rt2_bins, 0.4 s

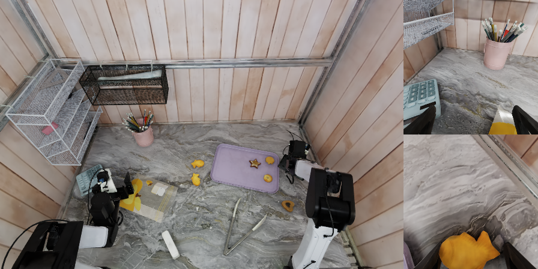R 450 -446 15, 44 -35 -82, -62 -78 0, 72. L 370 328 115, 97 15 -19, 16 -99 5, 93. Camera -61 -26 894, 64 0 -77, -2 -100 -2

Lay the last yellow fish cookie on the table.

0 114 157 156 126 114 144 122 128 128 128 128 128 128 0
